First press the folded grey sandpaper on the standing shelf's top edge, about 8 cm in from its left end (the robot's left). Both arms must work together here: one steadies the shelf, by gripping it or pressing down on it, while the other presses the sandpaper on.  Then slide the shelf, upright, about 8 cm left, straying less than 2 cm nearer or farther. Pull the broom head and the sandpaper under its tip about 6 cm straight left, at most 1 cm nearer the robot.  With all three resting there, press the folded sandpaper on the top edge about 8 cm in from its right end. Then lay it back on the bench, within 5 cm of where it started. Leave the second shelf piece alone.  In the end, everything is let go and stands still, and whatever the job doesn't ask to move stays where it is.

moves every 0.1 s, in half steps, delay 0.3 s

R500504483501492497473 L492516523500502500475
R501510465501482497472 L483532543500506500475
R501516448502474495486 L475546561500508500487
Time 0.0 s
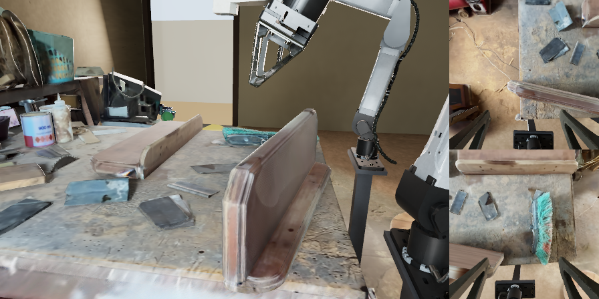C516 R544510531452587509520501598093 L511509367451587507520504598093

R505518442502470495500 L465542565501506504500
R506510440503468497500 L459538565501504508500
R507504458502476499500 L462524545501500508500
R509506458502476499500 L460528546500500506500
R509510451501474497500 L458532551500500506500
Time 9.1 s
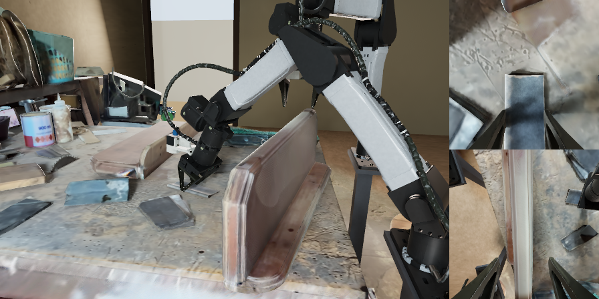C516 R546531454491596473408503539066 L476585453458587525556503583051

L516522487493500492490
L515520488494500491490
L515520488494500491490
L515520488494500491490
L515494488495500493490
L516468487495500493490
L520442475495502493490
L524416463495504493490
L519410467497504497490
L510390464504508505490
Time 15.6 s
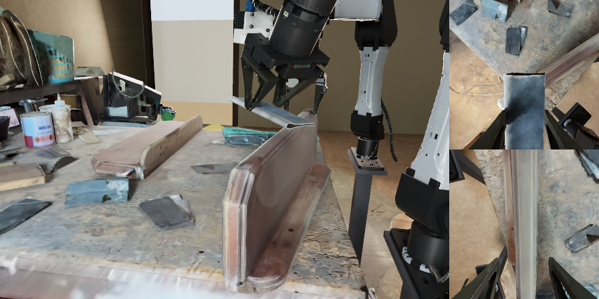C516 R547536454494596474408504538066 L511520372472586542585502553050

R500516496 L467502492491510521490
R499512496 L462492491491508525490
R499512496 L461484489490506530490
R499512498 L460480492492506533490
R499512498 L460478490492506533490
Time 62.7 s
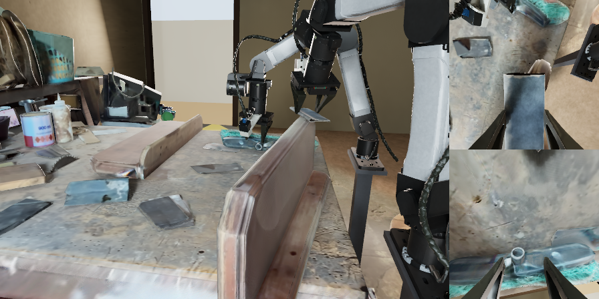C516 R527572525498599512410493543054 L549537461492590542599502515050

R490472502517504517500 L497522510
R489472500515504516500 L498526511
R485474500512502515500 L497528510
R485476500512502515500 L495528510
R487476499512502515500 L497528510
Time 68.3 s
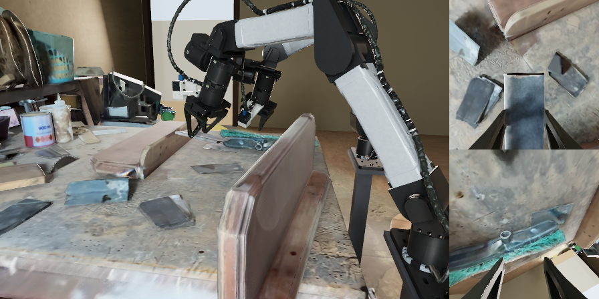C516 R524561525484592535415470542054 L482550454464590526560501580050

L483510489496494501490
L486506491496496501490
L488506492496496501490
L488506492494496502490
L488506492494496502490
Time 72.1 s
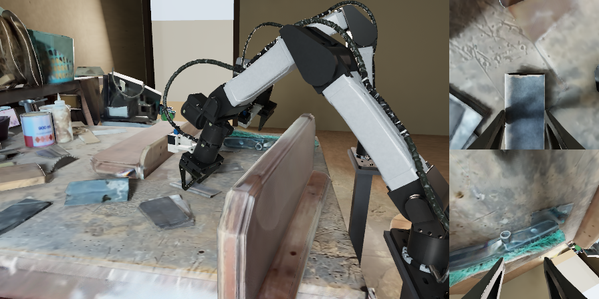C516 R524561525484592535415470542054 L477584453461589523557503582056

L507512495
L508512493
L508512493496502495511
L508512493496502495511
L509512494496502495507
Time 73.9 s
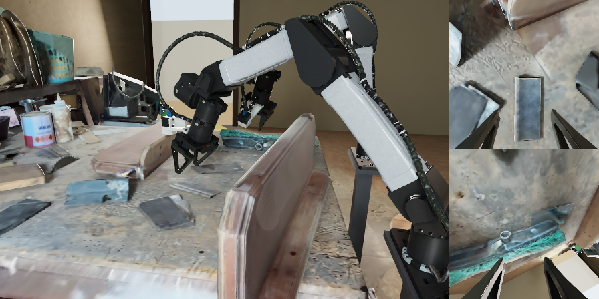C516 R524561525484592535415470542054 L475571453463591521556504583069

L484450519509502512500
L482450520511502513500
L484454519511502513500
L488462513508502510500
L490466513507502508500
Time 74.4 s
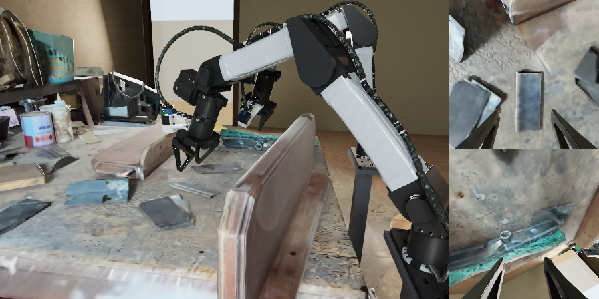C516 R524561525484592535415470542054 L476570452466592519556504583069

L492468512507502508500
L495474509505502507500
L499482503
L501486502
L503492501
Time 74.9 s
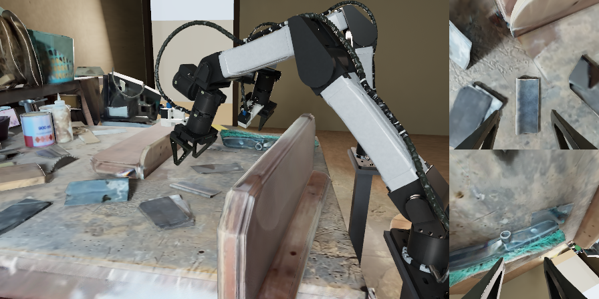C516 R524561525484592535415470542054 L474567454463590521556504582069

hold
L504506499
L503508497
L503508497
L503508497
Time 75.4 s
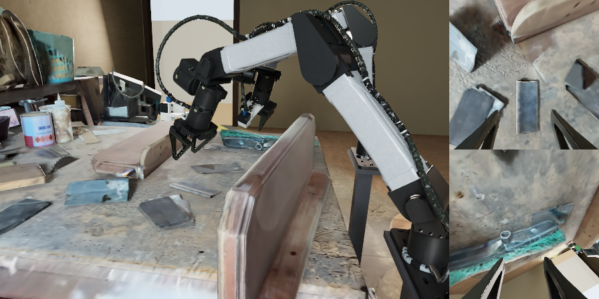C516 R524561525484592535415470542054 L473564454461589523557504582069

L503508497
L503508497
L502506499
hold
hold
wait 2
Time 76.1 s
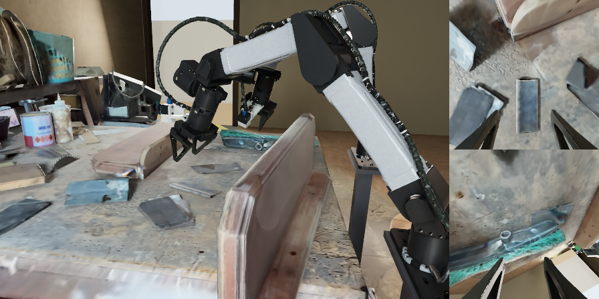C516 R524561525484592535415470542054 L474565454461589523557504582069

hold
hold
hold
hold
hold
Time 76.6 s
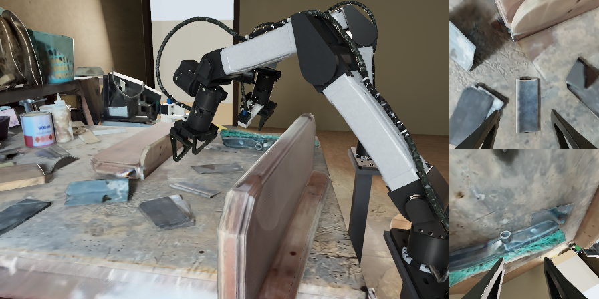C516 R524561525484592535415470542054 L474565454461589523557504582069

hold
hold
hold
hold
hold
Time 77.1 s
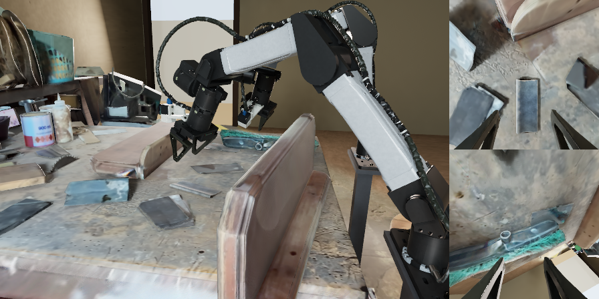C516 R524561525484592535415470542054 L474565454461589523557504582069

done
